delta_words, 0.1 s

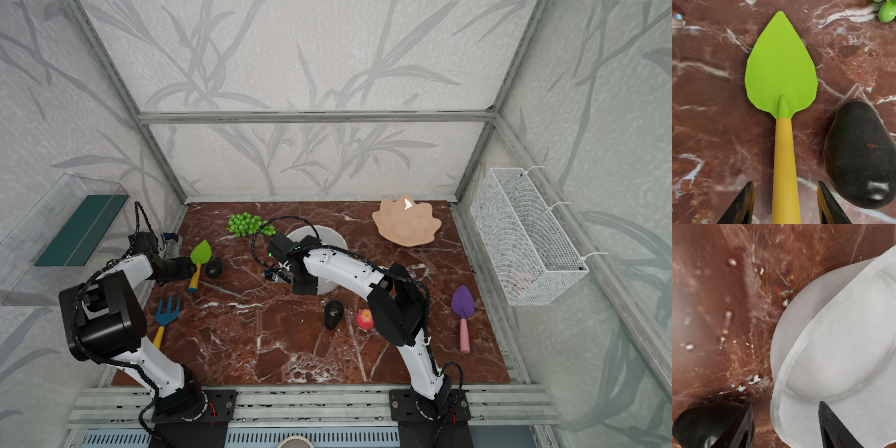R -88 790 432, -1 96 27, 4 -26 96, 47. L -489 826 500, 9 86 51, 98 -17 11, 44. Camera 886, 0 76 64, 100 0 0

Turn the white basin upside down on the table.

R right 4 down 27 away 2 tipnear 1 tipright 2 close 1 L right 0 tipaway 0 close 1
